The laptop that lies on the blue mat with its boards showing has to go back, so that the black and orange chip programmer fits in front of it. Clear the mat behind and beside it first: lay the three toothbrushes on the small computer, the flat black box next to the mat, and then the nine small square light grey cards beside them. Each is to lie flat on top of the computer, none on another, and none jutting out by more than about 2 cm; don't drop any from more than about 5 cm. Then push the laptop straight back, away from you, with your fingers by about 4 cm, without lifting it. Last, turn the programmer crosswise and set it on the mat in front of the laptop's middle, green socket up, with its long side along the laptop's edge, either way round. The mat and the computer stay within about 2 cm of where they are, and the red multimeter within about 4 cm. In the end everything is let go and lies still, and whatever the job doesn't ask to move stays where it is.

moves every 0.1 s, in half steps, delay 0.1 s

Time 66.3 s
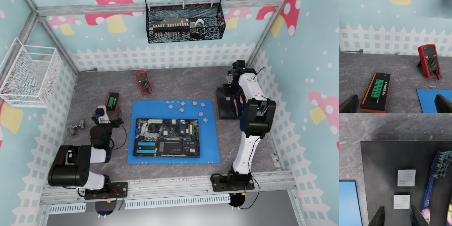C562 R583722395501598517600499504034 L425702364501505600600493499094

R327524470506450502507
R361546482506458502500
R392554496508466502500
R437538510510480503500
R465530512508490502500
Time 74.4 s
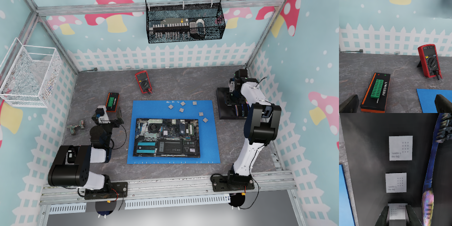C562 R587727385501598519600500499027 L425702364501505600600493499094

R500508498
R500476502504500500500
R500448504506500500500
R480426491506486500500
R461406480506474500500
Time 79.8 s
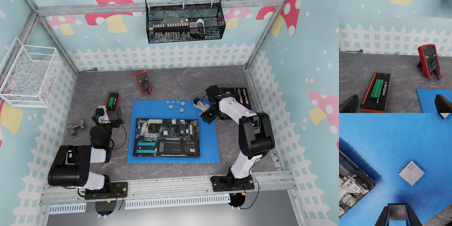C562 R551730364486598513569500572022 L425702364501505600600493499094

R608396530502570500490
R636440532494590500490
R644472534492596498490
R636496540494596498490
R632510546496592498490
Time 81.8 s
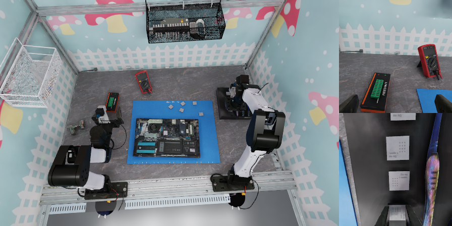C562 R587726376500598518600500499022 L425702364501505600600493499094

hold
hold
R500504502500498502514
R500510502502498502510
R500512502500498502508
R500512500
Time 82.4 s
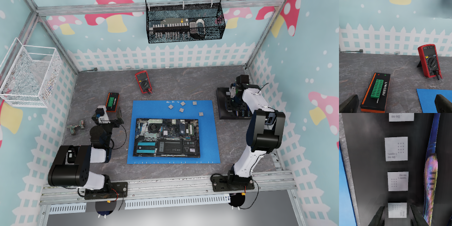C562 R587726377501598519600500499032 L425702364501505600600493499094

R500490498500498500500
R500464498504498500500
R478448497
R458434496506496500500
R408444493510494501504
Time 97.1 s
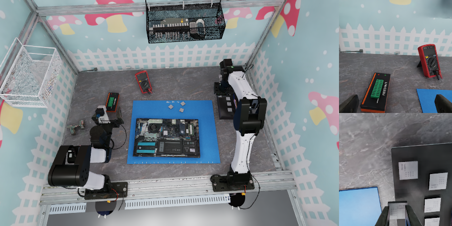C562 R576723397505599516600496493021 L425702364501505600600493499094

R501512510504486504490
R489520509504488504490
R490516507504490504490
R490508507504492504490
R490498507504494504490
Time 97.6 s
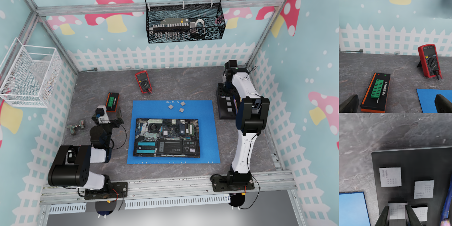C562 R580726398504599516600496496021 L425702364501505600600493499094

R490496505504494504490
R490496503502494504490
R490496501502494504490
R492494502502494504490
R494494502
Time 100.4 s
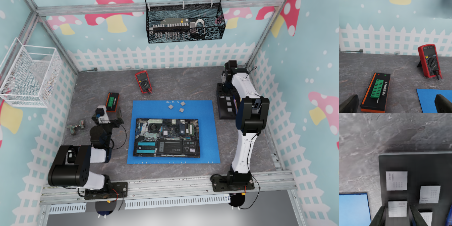C562 R579726399502598518600499499031 L425702364501505600600493499094

R494460500
R488442501504498500500
R446448493504482500500
R405462480500468500500
R359488474496452500507
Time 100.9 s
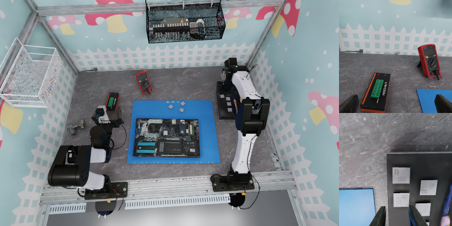C562 R575721399501598519600499502031 L425702364501505600600493499094

R333508474494442500507
R327520478496438500508
R329526486500438502500
R336548491500442502500
R344570491498444500500
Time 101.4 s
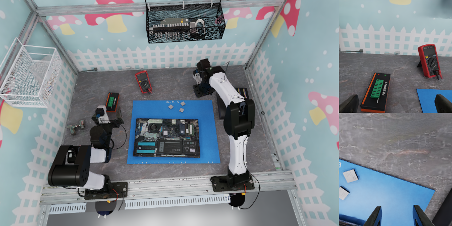C562 R541719394493598520592498539041 L425702364501505600600493499094

R388584492496458500500
R428586494494470500500
R470564500496484500500
R494554506496492500500
R502546502496496498500
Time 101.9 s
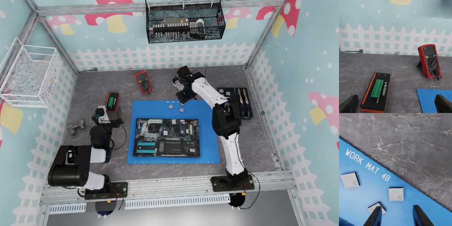C562 R521727391488598518580499560041 L425702364501505600600493499094

R502542502494498498500
R504540500494498498500
R504538500494498498500
R506538500494498498500
R506538500492498498500
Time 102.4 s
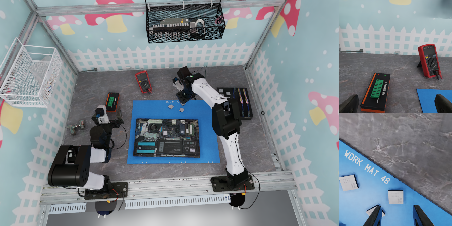C562 R521728392488598518580498560041 L425702364501505600600493499094

R504534498492500498500
R502524498
R502504502
R502492504
R502490504
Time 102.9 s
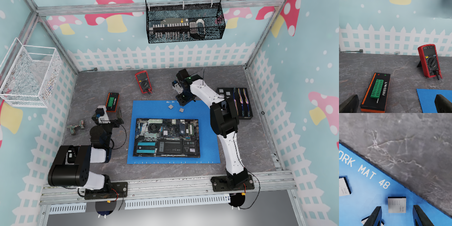C562 R521734391489598514579500561041 L425702364501505600600493499094

R500490504
R500490502
R498490502
R498492500
R498492500
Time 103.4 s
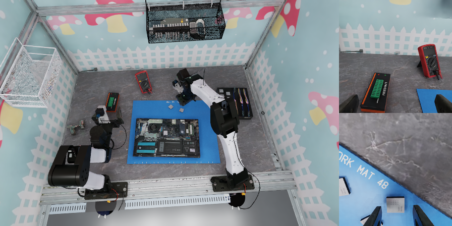C562 R521734391489598515579500561041 L425702364501505600600493499094

R500494500
hold
R500496500
hold
R498496500
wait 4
R494500500
R490502499
R490502499
R496508502
R494514502
R496518502
R496524500
R498530496498504498500
R500534492
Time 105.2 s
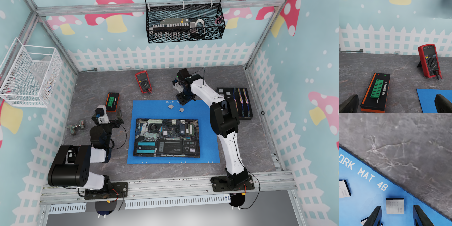C562 R521734392488598516580500561041 L425702364501505600600493499094

R501536490
R501540490494502496500
R501540490494500496500
R501540490494500496500
R503546490494500496500
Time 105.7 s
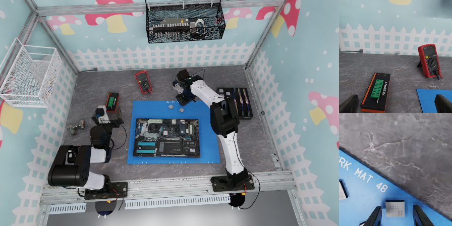C562 R521735392489598515580500560041 L425702364501505600600493499094

R503550488494500496500
R505554486492500496500
R503556486492500496500
R500500500500500500500
hold
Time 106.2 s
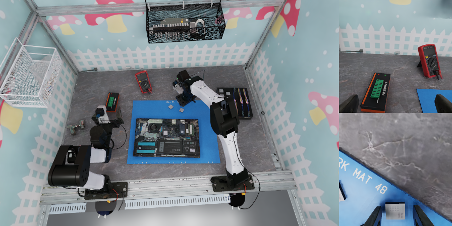C562 R521736391489598516580500560041 L425702364501505600600493499094

R500500500
hold
R500502500500500500460
R500504500500500500460
R500504500500500500479
R500506500500500500479
R500484502502500500479
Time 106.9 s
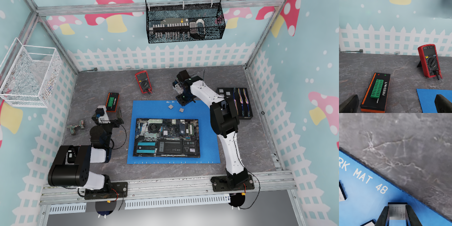C562 R521736391488598515580500560022 L425702364501505600600493499094

R500462502
R524442497502508500490
R550430493500516500490
R601426488500532500490
R649434489498548498490
R679460492498560498490
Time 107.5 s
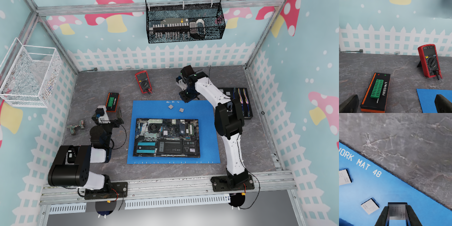C562 R528725391488598518584500554022 L425702364501505600600493499094

R682482499500562498490
R677502496500562498490
R670508498500562498490
R646508500502554498490
R624508503504546498490
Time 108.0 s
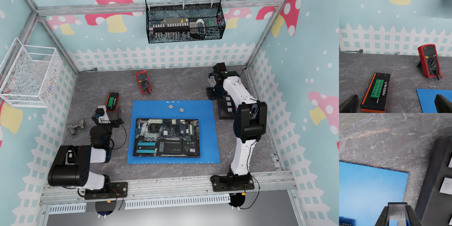C562 R565721390496598519599501516022 L425702364501505600600493499094

R574520500502528498490
R536530500500516498490
R508532498498506498490
R502532498
R502528498
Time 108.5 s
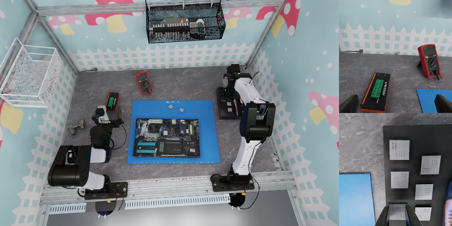C562 R578723391499598521600501500022 L425702364501505600600493499094

R502526496
R502524498
R502524496
R502524496
R502522496
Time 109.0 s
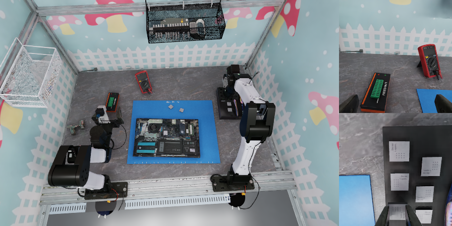C562 R578724391499598521600501499022 L425702364501505600600493499094

R502516498
R500514498
R500512498
R498508498
hold
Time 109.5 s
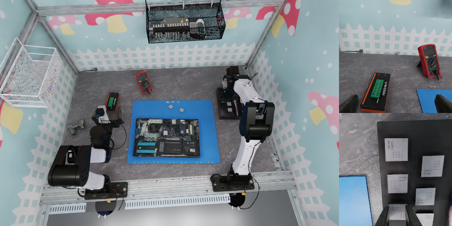C562 R579726390500598520600500498022 L425702364501505600600493499094

hold
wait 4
R500502500500500500514
R500504500500500500510
R500506500500500500508
R500508500
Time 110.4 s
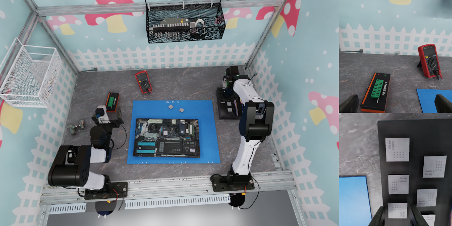C562 R578727390500598520600500499032 L425702364501505600600493499094

R500488500
R500470502502500500500
R492450500
R486432501506502500500
R441440489504510500500
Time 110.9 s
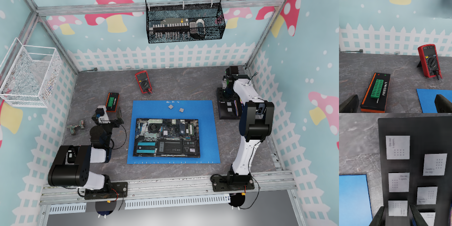C562 R578725390500598519600500499031 L425702364501505600600493499094

R399452474502520500500
R356464468500528500508
R337472471502536500508
R337480473504544500510
R345492479504550500505
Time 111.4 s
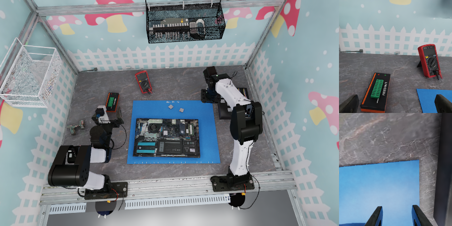C562 R551722385502598517600499492040 L425702364501505600600493499094

R353522475502552498500
R361544472498550498500
R401548482500544498500
R436542498504536500500
R482526505506526498500
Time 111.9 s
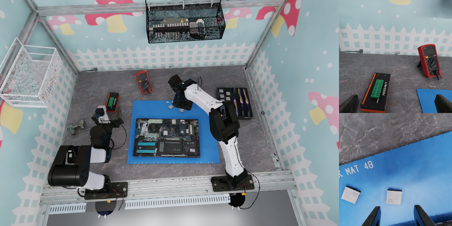C562 R519730379506599516596499472043 L425702364501505600600493499094

R507516512506520498500
R513502513506512498500
R516502509502508496500
R516500507502506496500
R514498507
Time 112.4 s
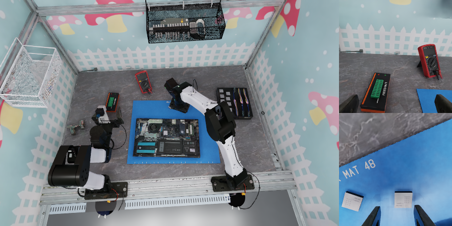C562 R517734379507598517593500464043 L425702364501505600600493499094

R514498507
R516498507
R512498505
R510500503
R508500502
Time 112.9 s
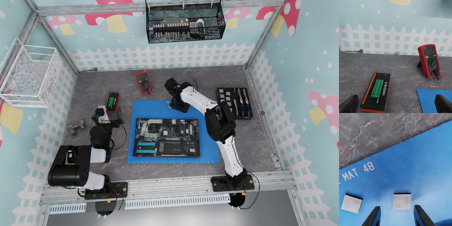C562 R517733379508598518593499463043 L425702364501505600600493499094

R506500500
hold
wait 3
R504502502
R508506504
R508504504
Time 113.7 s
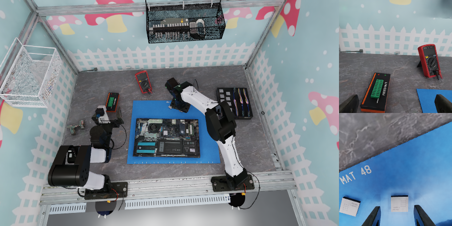C562 R518734380509598518593499462043 L425702364501505600600493499094

R506510502
R500512502
R498514502
R496516502500498502500
R496518502498498500500
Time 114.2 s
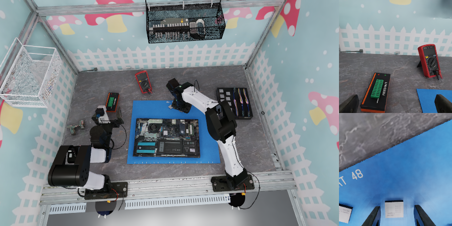C562 R520735380509598517592498462043 L425702364501505600600493499094

R496518500
R498522500
R500500500500500500500
hold
R500498500
R500496500
R500496498
R498494500
R498492498
R498490498
R498490498
R498492498500500500460
R498494498500500500460
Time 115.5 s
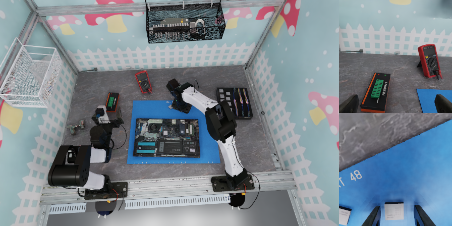C562 R520736380509598517592498461033 L425702364501505600600493499094

R498494498500500500478
R498496500502500500479
R498470502502500502479
R496444502504500502479
R522422499502494502490
R544404499504490502490
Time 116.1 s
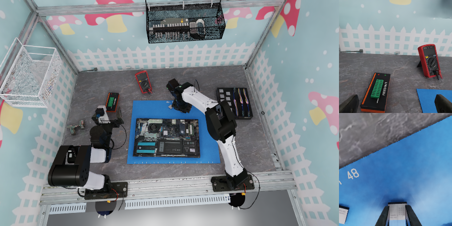C562 R521735379510598515592496461021 L425702364501505600600493499094

R596396506506480504490
R634400510508470504490
R660428507506460504490
R662456509506452504490
R652476509506446504490
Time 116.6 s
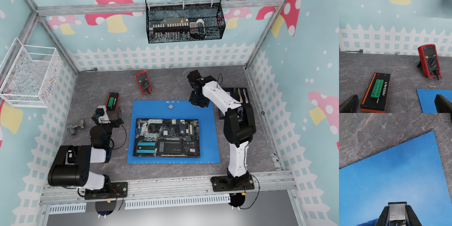C562 R546721379510598517594496467021 L425702364501505600600493499094

R643482514508442504490
R617484519510444507490
R595484522512448507490
R545496519510458507490
R507508514508466506490
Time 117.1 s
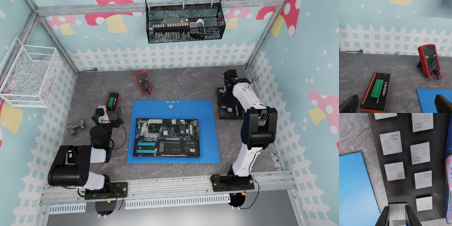C562 R579722379507599515599496486021 L425702364501505600600493499094

R481516513506474506490
R479524513506482506490
R481518513506488506490
R481514513506490506490
R483506513506490506490
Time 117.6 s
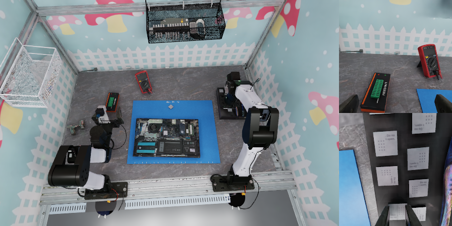C562 R580726379505599516600496494021 L425702364501505600600493499094

R483504511506492506490
R483502509504492506490
R483502509504492506490
R483500509504492504490
R488500507502494504490
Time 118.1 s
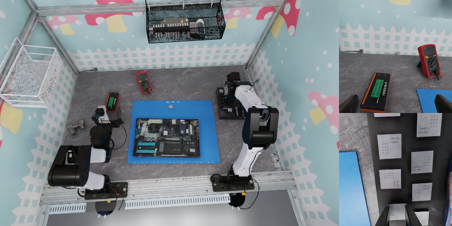C562 R580726380503598518600497496021 L425702364501505600600493499094

R492502504
R494502502
hold
hold
hold
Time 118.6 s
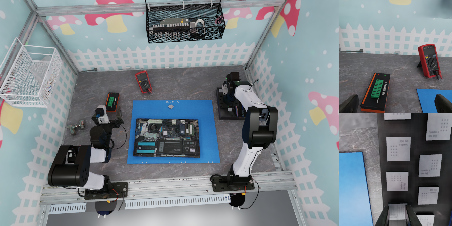C562 R578727381501598519600499499021 L425702364501505600600493499094

hold
hold
hold
hold
R502496502
R502496502
R502496502
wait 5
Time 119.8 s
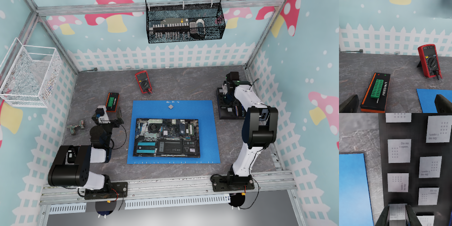C562 R578726381501598519600499499021 L425702364501505600600493499094

R502506496500502500514
R500510498500500500510
R500512498500500500509
R500512498
R500492500
R500472500504502500500
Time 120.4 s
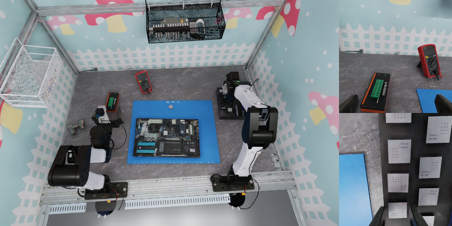C562 R578726381501598519600499499031 L425702364501505600600493499094

R494452500504498500500
R488436499
R442442499502482500500
R396454498500468500500
R350472495500452500507
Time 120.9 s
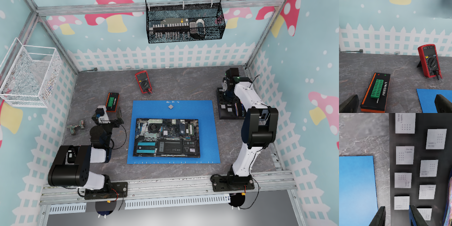C562 R574720383500598520600499503031 L425702364501505600600493499094

R332486496500444500507
R332506498498442500509
R334516500498442500505
R334526502500442500500
R329534506502442502500
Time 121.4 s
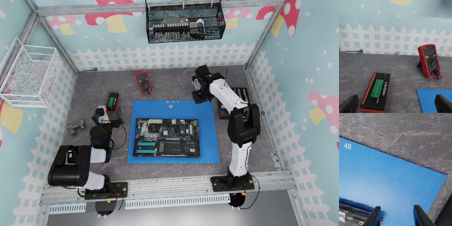C562 R538718384493598520592499540042 L425702364501505600600493499094

R331548508504442504500
R335562510504444504500
R379560509504456504500
R417552509504468504500
R466534504502482504500
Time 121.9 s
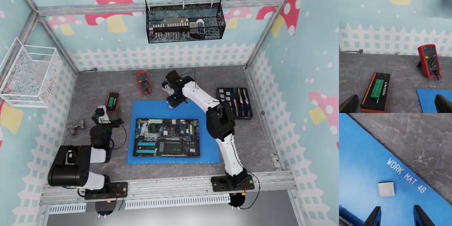C562 R506729385485597517572499569042 L425702364501505600600493499094

R488522503502492502500
R498512506
R500510504
R504512502
R504512500
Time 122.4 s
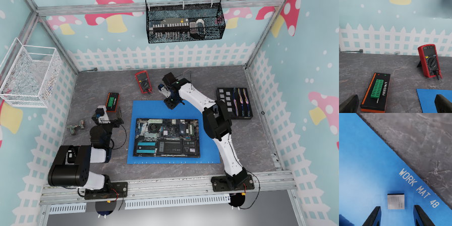C562 R503732385484597517569499572042 L425702364501505600600493499094

R504512500
R504512500
R504510498
R502508498
R502504498
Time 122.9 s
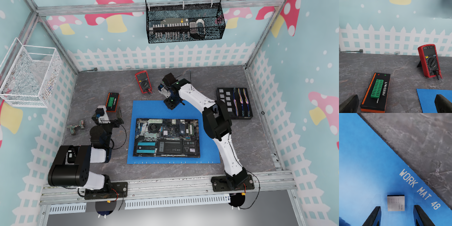C562 R503733385484597517569499573042 L425702364501505600600493499094

hold
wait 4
R496500504
R492502506500502502500
R490502505
R490508505
